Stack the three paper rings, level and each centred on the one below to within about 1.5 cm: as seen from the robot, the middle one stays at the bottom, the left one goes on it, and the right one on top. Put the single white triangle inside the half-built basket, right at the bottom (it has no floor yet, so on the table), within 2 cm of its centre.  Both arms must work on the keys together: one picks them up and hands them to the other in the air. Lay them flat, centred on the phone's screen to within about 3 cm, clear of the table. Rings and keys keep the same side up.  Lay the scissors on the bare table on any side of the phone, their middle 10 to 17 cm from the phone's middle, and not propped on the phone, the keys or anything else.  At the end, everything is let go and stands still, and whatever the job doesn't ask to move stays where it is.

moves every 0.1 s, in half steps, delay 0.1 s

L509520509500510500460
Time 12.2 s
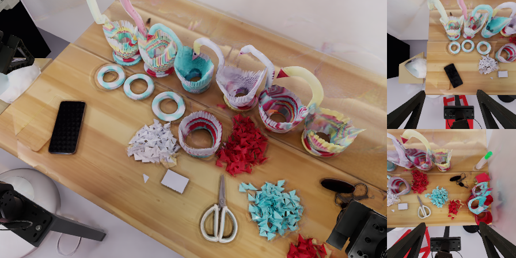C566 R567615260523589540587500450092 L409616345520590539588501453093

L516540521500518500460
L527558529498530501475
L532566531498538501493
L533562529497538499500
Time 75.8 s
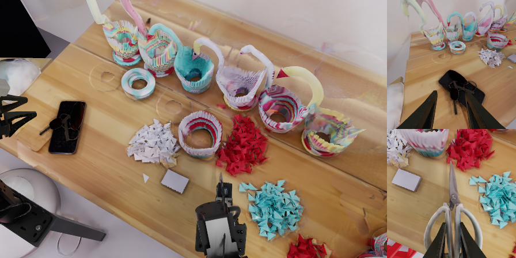C566 R511675275504584553600498495024 L396662339571546554561499421050

R431450550508490503500
R425464553508490503500
R419472553508490503500
R416470557510490502500
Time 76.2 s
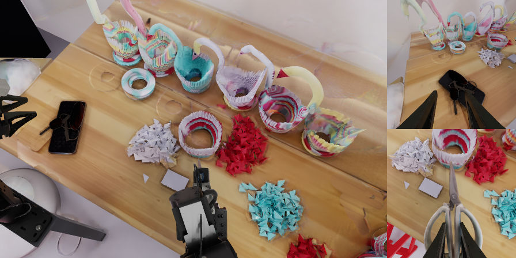C566 R500673280499585552600498504024 L396662339571546554561499421050

R415468560512490503500
R415468560512492503500
R414470558511492504500
R413472559511490504500
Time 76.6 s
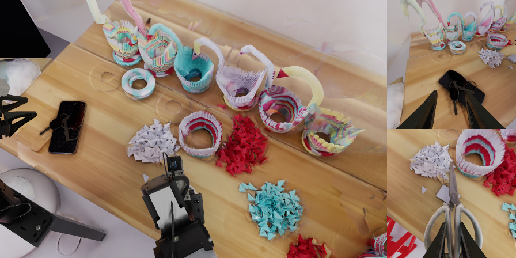C566 R487673287495585552599498513024 L396662339571546554561499421050

R413472559511490504500
R410476558509488505500
R409478556509488505500
R408482554509486505500
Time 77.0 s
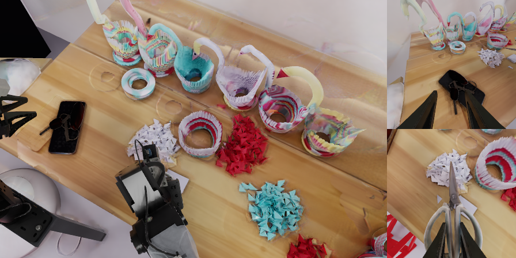C566 R475674294491585552598498520024 L396662339571546554561499421050

R405488551509490505500
R405492551509494505500
R407496550509498505500
R409500551509502505500
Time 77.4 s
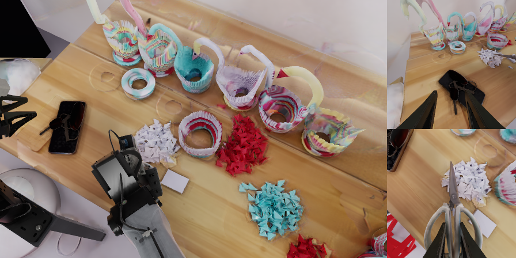C566 R464677299488585551597498526024 L396662339571546554561499421050

R412502552509504505500
R414504551509506505500
R416506548509506505500
R424506545509506505500
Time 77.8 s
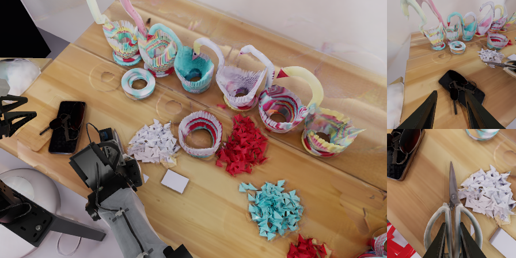C566 R449682307487585552596498527024 L396662339571546554561499421050

R434506538508506503500
R445502533506506504500
R457494527506506504500
R466494522506506504500
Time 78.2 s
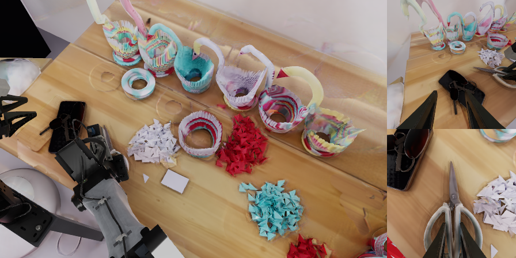C566 R442687311487585552596499527024 L396662339571546554561499421050

R473496517508506503500
R475500516507506501500
R475500516508504503500
R473498517508504503500
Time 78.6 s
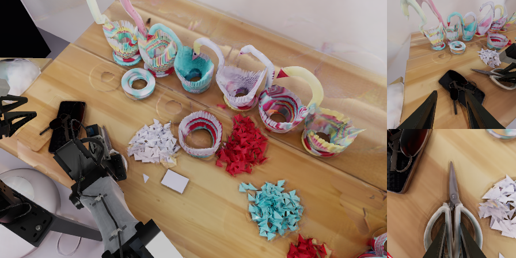C566 R441690311488585552597498526024 L396662339571546554561499421050

R475496516506504504500
R475500516506504504500
R477504513506504504500
R480502509
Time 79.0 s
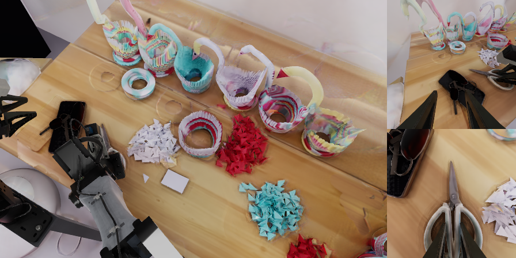C566 R440690313487583553597499525024 L396662339571546554561499421050

R483502506
R485502505
R485502505
R485502505
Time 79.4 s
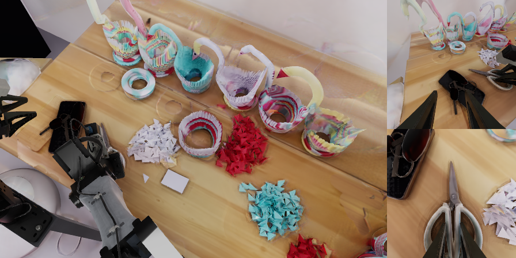C566 R439690313487583554597499525024 L396662339571546554561499421050

R487502501
R493502499
R496502500
hold
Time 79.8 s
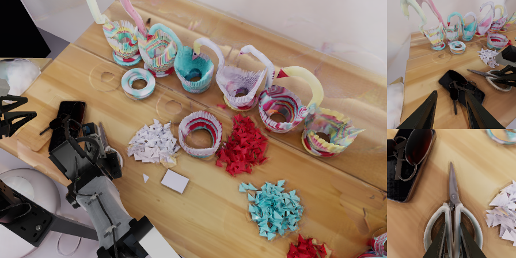C566 R438690314487582555597499524024 L396662339571546554561499421050

hold
hold
hold
R502502499499498498517
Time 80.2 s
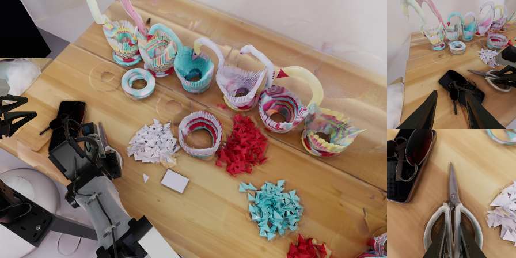C566 R437690314487582555597499524024 L396662339571546554561499421050

R502502499499500498517
R500500500500500500510
hold
hold
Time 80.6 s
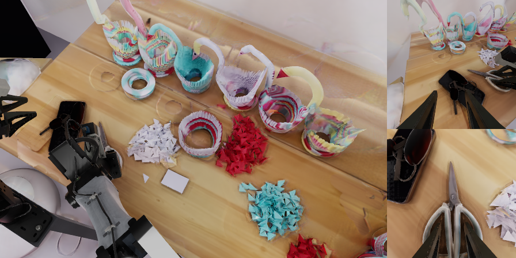C566 R438691314488582555597498523040 L396662339571546554561499421050

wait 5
R498488501
R495478503
R493458508
R488440512
R501412497504500505500
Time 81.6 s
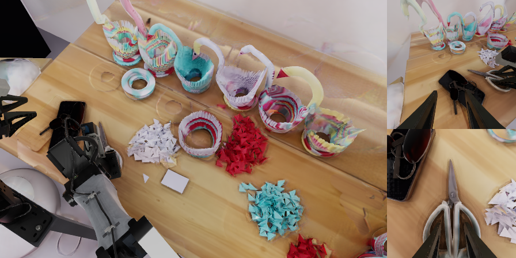C566 R438689314490584553597497524040 L396662339571546554561499421050

R517392479504500505500
R535388462508500507500
R542382454512500512500
R552402447511500510500
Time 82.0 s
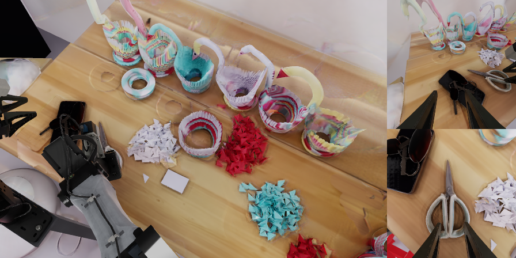C566 R442679308490585552597496524040 L396662339571546554561499421050

R538434463508500507500
R538456473496494502500
R543464478485488496500
R544466481476480491500
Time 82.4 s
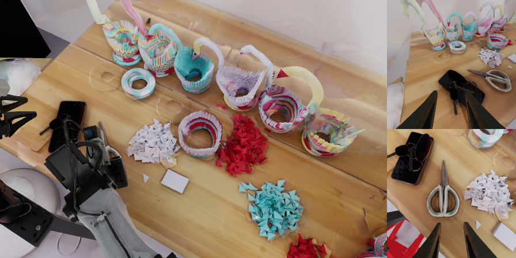C566 R448677301491588547596495527040 L396662339571546554561499421050

R536456501475476494500
R521444521478474499500
R515460522477470498500
R518490516470468492500
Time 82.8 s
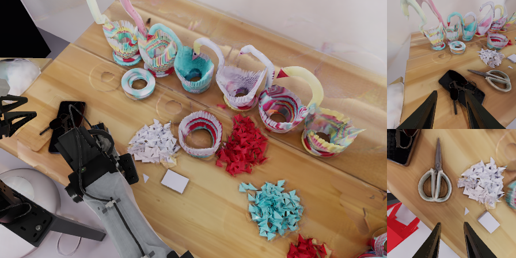C566 R454672300493595532593495535040 L396662339571546554561499421050

R519504513466468489500
R517502517467468491500
R516498519471468494500
R519512522479474499500
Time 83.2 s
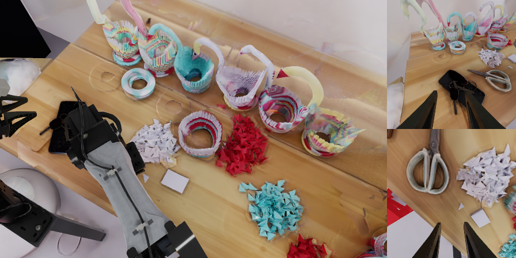C566 R459675300501600506586496550040 L396662339571546554561499421050

R522526523487480501500
R526530519492486502500
R522518514495490503500
R518514509497494504500
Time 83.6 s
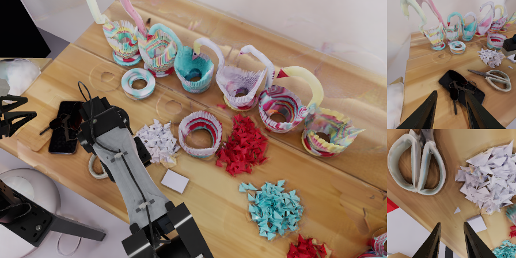C566 R462681302502600499582498557040 L396662339571546554561499421050

R512514507
R511518506
R517524499
R517524499
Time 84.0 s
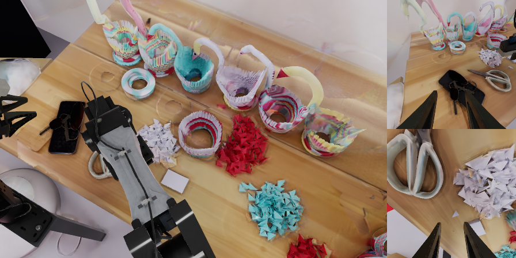C566 R462682303501600501581499558040 L396662339571546554561499421050

R519524498
R519524498
R517522499
R516516497
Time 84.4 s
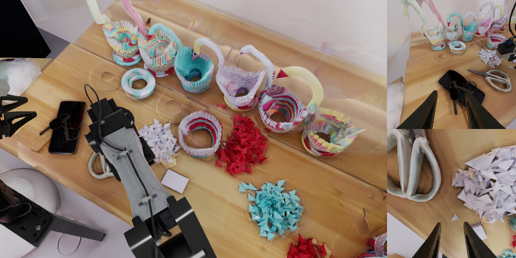C566 R463685304501600501581499558040 L396662339571546554561499421050

R516512497
R514508496
R514506498
R514506498
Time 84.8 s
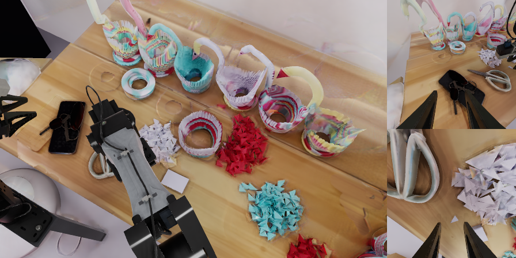C566 R463686304501600500581499558040 L396662339571546554561499421050

R514506498
R511502499
R504498500
R500496500
